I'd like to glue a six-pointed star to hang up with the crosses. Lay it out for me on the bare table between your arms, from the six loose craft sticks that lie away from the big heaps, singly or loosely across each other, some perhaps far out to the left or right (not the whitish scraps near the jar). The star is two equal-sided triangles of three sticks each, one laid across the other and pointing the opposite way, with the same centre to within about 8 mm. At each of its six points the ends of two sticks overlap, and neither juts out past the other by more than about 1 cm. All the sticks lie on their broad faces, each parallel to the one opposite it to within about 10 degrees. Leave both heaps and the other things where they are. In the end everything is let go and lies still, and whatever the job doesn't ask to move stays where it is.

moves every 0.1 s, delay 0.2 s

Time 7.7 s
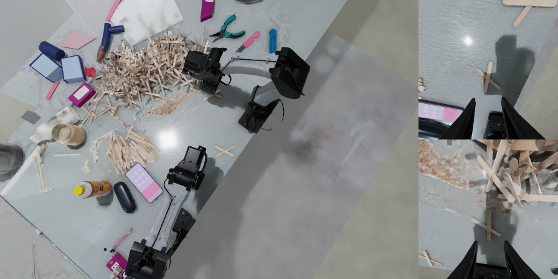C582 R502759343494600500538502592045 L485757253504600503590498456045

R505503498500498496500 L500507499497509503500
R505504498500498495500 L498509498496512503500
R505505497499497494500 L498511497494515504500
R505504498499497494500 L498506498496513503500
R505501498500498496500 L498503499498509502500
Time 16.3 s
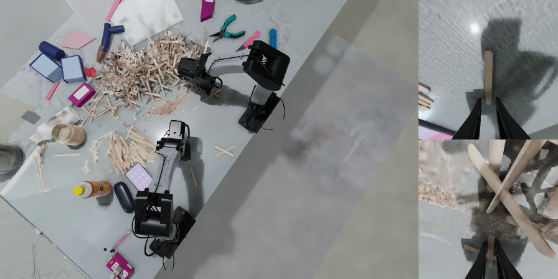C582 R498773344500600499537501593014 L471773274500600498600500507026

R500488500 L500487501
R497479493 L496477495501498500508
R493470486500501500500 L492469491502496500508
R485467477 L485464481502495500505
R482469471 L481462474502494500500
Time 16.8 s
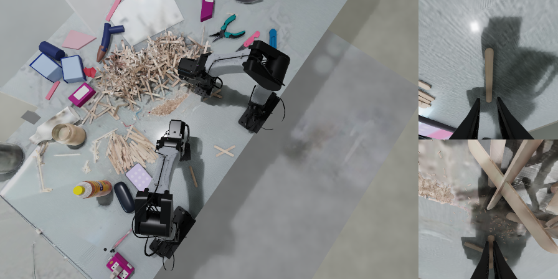C582 R498772342502600499537501593009 L471771273500600496600501508031

R484475468 L479467466501495500500
R484479465500504500500 L481477464499496500500
R482482463500505500500 L485484467
R483486467500506500500 L489489474498500500500
R483490466500506499500 L489490476
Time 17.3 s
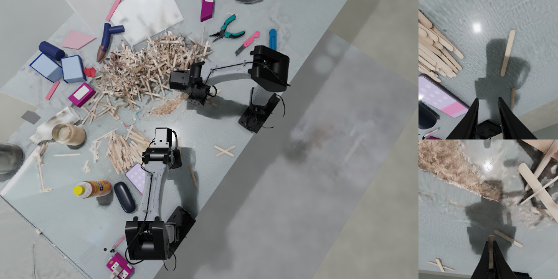C582 R491764330501600499535501594008 L463759265500600499598500518034

R483491465500506499500 L488489477500501500500
R482491466500505500500 L489489478500501500500
R481492465500505501500 L489488478500501500500
R481493464500505501500 L489490477500501500500
R482494466500505501500 L489492477
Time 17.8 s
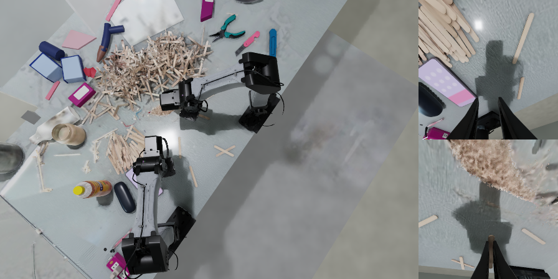C582 R485762316502600499537500593008 L457756258500600498598500522034

R481497464500504500500 L489492476500501500500
R481499464500504500500 L489491476500501500500
R481499466500504501500 L490492478
R482503466500504501500 L488492474500501500500
R482505468500504501500 L487493472500501500500
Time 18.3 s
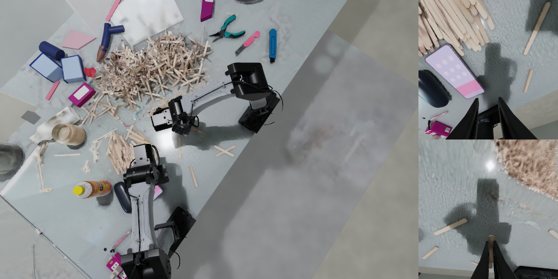C582 R478764301502600500539499592008 L452753251501600498597500526034

R485504477500504501500 L491495477
R489505486499503502500 L491494478500502500500
R493505494499503502500 L491495478
R493504496499502503500 L490496478500502500500
R495507497 L493496480500502500500
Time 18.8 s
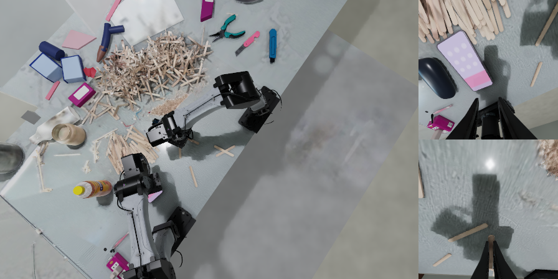C582 R474768292503600500542498591008 L447751243501600499595499530034

R497508498 L495497483
R498508498 L496498485500502500500
R498505498 L498499488
R498503498 L499499490
R498501498 L498499490
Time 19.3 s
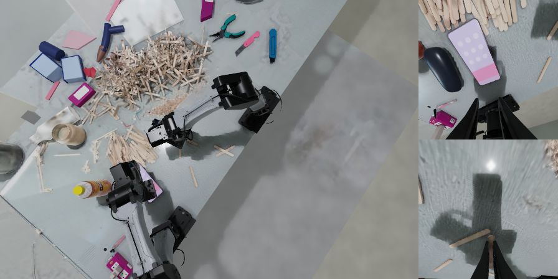C582 R473770292502600500544499590008 L443749237501600499594499533034

R498502499 L497499489500502500500
R499502499 L497499489
R499502499 L498499490
R499502499 L500499492
L502499494
